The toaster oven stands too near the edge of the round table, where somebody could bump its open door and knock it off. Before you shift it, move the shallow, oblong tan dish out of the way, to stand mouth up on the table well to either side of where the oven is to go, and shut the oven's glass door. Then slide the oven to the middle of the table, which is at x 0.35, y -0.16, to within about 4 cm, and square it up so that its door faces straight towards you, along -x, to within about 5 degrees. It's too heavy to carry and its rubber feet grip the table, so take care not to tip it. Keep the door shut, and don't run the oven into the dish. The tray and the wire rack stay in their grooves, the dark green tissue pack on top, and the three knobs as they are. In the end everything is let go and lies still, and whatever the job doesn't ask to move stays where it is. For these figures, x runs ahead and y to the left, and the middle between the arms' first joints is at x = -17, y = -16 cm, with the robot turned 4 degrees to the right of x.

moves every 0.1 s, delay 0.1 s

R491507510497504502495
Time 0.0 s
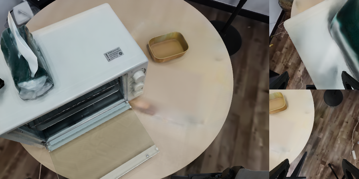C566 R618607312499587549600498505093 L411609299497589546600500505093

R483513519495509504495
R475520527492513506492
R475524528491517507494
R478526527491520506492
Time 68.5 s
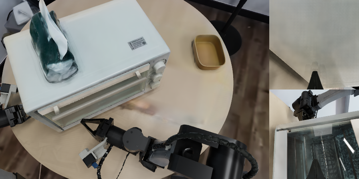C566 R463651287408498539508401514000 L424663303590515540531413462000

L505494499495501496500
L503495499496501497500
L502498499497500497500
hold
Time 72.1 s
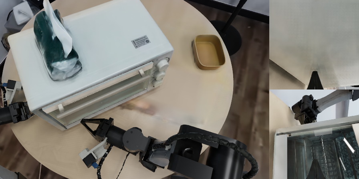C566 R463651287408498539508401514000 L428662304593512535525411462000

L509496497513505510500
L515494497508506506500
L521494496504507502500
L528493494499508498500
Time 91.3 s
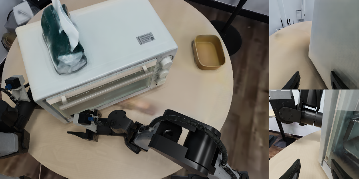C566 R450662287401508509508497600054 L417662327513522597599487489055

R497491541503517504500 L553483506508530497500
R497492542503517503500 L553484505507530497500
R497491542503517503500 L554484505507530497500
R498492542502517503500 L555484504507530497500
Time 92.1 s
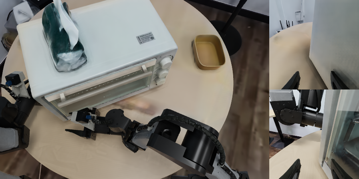C566 R448662289401507511511496599054 L416662331515521597599489488055

R499492543503518503500 L558487503506531497500
R500492544502518503500 L558487503506532497500
R500492545502518503500 L558488503506532497500
R500492545502518503500 L559488502506532497500
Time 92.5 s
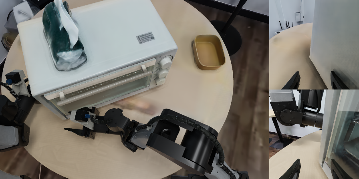C566 R447662290401507512512496599054 L416662332515520597599489487055

R500492544502518503500 L560489501505532497500
R500493545503518503500 L560489501505532497500
R500493545503518503500 L561489501505533497500
R501493545503518503500 L561490501505533497500
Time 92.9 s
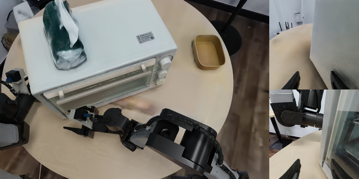C566 R446662291401507514513496599054 L416662334516519597598490486055

R501493545502518503500 L562491501505533497500
R502492545502518503500 L562491500505533497500
R502493546502518503500 L563491500504533497500
R502493546502518503500 L564491500504533497500
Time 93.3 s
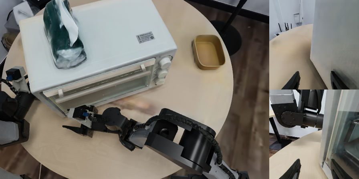C566 R446662292401507515515496599054 L415662336517518597598490485055

R502493546502518502500 L564492499504534497500
R502493547502518502500 L565493499504534497500
R503493547502518502500 L565493499504534497500
R503493547503518503500 L566493499504535497500
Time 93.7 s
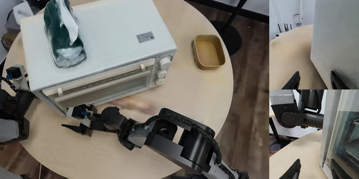C566 R445661293402507516516497599054 L415661338518518597598491484055

R504493548503518503500 L566494498504535497500
R504493548503519503500 L567494498503535497500
R504493548502518503500 L567494497503535497500
R505493548502519502500 L567495497503536497500
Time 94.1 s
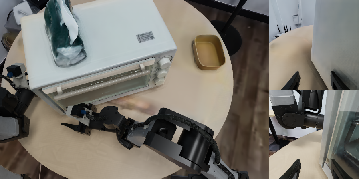C566 R444661294402507518517496598054 L415661339519517597598492483055

R505493548502519502500 L568495497503536497500
R505494549502519502500 L568496496503536497500
R505494548502519503500 L569496495503536497500
R505495543502517502500 L561499492501532496500
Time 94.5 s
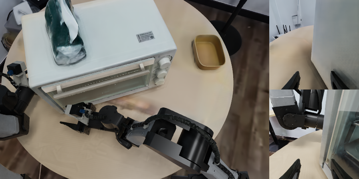C566 R443661295402507519519496598054 L415661341520517597598492481055

R506496537502514502500 L553502489499528496500
R505497532502513502500 L546506487498524496500
R504498530502512502500 L540508487497522496500
R503498528502511501500 L535511487496520496500
R503498527502510501500 L534512487495519496500
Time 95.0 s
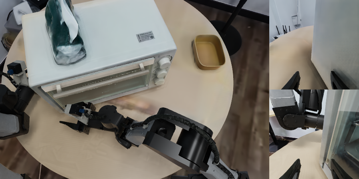C566 R443661295402507520519496598054 L415661341521516596598492481055

R503499526502510501500 L530513487495517496500
R503499525501510501500 L527514487494515496500
R502499524501509501500 L525515487494514497500
R502500523501509501500 L522515488494512497500
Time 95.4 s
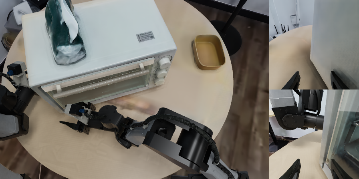C566 R443661295402507520519496598054 L415662341522517596597491479055

R502500522501508501500 L519515489494511497500
R501500521501508501500 L516516490494509497500
R501500520501508501500 L515514491494509497500
R501500520501508501500 L515514491494509497500
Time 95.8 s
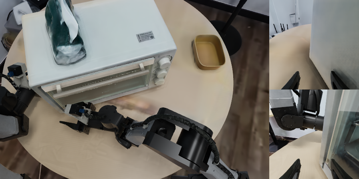C566 R443661295402507520519496598054 L416663340523518596597491479055

R501500521501508501500 L515513492495509497500
R501500521501508501500 L515512492495509498500
R501500521501508501500 L515512493495508498500
R501501520501508501500 L515512493495508498500
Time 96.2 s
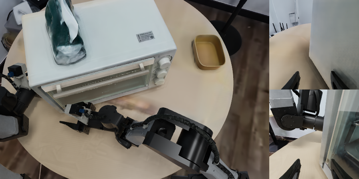C566 R443661295402507520519496598054 L416664339523519595597490478055

R501500520501508501500 L514510494496508498500
R501500521501508501500 L514508494497508498500
R501500521501508501500 L513507495497507498500
R501500521501508501500 L513506496498507498500
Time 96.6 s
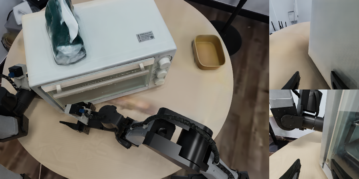C566 R443661295402507520519496598054 L416665339525521595597489477055

R501500520501508501500 L513505496498506498500
R501500520501508501500 L512505497498506498500
R501500521501508501500 L512505497498506498500
R501500521501508501500 L512504497498506498500
R501500521501508501500 L512504497499506499500
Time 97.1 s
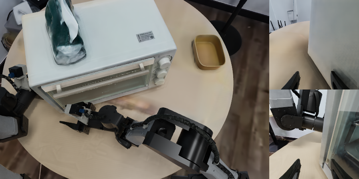C566 R443661295402507520519496598054 L416665338525521594597489477055

R501501521501508501500 L512504497499505499500
R501500521501508501500 L512504497499505499500
R501500521501508501500 L512504497499505499500
R501500521501508501500 L512503498499505499500
R501500520501508501500 L511503498499505499500
R501500520501508501500 L511503498499505499500
R501500521501508501500 L511503498499505499500
R501500521501508501500 L511503498499505499500
R501500520501508501500 L511503498499505499500
R501500512501505501500 L503502495498503498500
R500500504501501501500 L495500492497501498500
R503500501 L497501480497503497500
R506500497 L497499472499504498500
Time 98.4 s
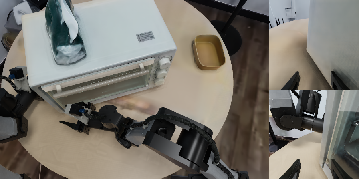C566 R443661295402507520519496598054 L417668335529525592595484474056

R511500497 L500495465501504498500
R511498497 L499492466503503499500
R507492495502498502500 L495488477505501501500
R503486493502497503500 L493485484507500502500
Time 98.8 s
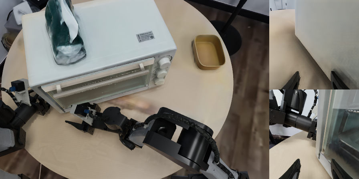C566 R448666297404510524524497597054 L422671321541528587591476465056

R502484493503496504500 L492485488507498503500
R501483493503495504500 L493486488506498503500
R500482492503495504500 L491486491506497504500
R499482491503495504500 L489486497506496504500
